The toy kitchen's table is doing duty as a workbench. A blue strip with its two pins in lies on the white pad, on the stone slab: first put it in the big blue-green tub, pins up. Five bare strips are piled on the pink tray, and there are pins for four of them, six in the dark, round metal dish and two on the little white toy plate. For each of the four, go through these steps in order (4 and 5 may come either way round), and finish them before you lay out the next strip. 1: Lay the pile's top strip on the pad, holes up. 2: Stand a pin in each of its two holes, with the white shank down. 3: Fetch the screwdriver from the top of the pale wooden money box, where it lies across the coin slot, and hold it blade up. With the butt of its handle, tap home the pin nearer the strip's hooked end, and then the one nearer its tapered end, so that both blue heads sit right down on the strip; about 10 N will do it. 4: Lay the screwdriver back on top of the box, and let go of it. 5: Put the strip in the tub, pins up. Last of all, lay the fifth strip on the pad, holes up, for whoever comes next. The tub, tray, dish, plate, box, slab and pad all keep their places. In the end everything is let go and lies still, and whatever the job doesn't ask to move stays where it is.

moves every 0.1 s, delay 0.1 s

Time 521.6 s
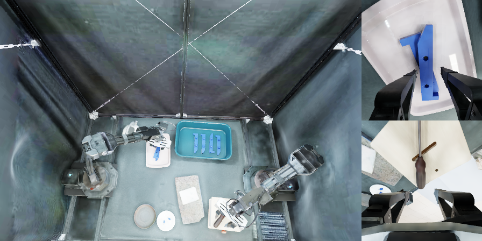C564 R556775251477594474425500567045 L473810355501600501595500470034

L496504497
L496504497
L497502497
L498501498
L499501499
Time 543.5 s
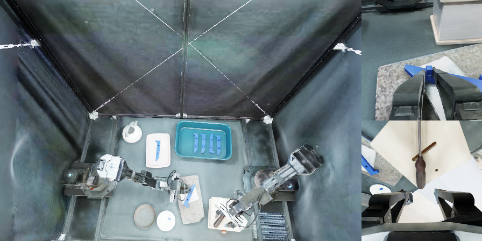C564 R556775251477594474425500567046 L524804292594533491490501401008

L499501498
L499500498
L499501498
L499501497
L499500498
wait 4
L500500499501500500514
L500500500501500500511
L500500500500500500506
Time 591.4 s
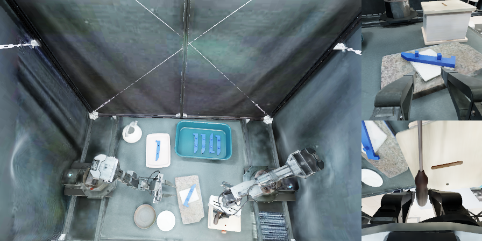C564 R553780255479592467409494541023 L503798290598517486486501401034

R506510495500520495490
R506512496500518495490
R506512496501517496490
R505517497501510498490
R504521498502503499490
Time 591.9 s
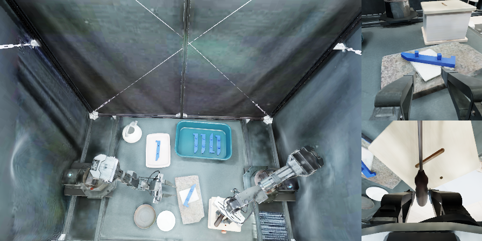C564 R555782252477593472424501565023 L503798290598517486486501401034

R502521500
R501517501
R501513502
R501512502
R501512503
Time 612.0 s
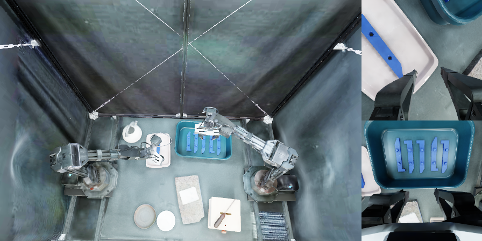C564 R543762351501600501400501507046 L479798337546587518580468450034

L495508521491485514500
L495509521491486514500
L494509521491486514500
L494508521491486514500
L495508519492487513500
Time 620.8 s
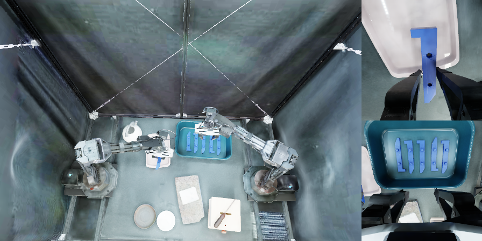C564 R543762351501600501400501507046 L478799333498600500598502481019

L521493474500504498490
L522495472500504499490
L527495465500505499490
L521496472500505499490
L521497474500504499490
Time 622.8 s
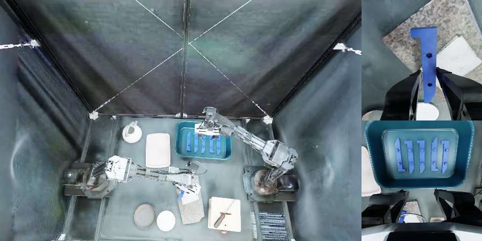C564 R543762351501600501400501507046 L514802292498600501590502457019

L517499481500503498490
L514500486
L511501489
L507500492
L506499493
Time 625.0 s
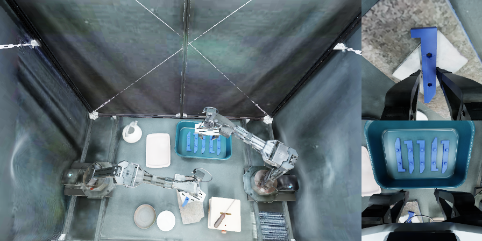C564 R543762351501600501400501507046 L520808286499600501589501455019

L501498500
L501498500
L501498500
L501498500
L501498501
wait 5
L500499500500500500514
L500500500500500500514
L500500500500500500512
hold
hold
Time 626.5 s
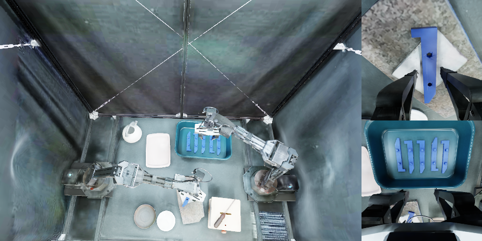C564 R543762351501600501400501507046 L520808286499600501589501455032

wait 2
L500485500
L500470500
L500458500
L501451500
L500450500
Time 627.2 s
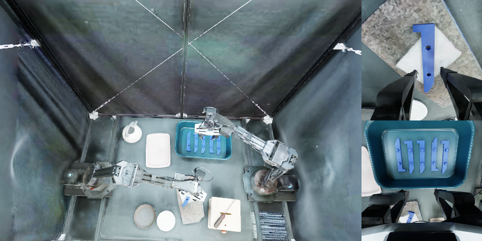C564 R543762351501600501400501507046 L520798286499600501589502455032

L500451500
L500466500
L500481500
L500491500
L500494500
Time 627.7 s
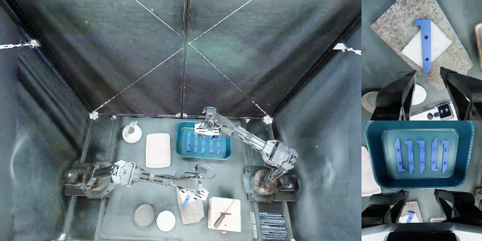C564 R543762351501600501400501507046 L520787286499600501589502455032

L500495500
L500495500
L500495500
L500496500
L500498500
hold
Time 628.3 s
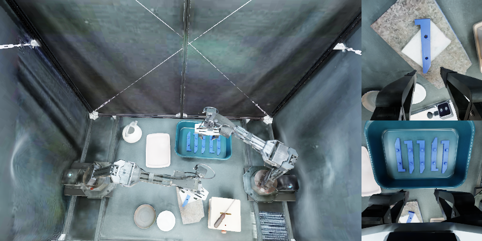C564 R543762351501600501400501507046 L520785286499600501589501455032

hold
hold
hold
hold
hold
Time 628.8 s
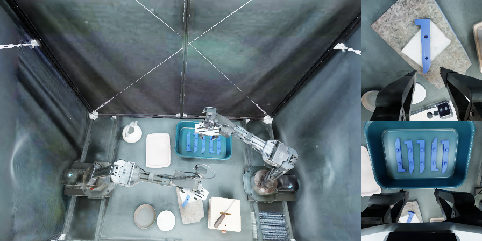C564 R543762351501600501400501507046 L520785286499600501589501455032

hold
hold
hold
hold
hold
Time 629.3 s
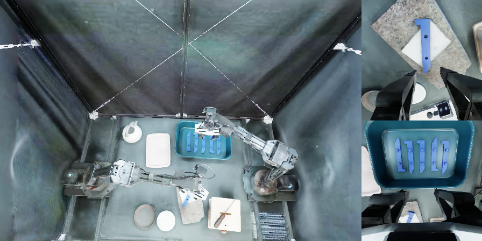C564 R543762351501600501400501507046 L520785286499600501589501455032

hold
hold
hold
hold
hold
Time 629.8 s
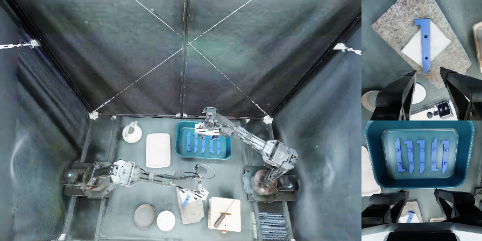C564 R543762351501600501400501507046 L520785286499600501589501455032

done
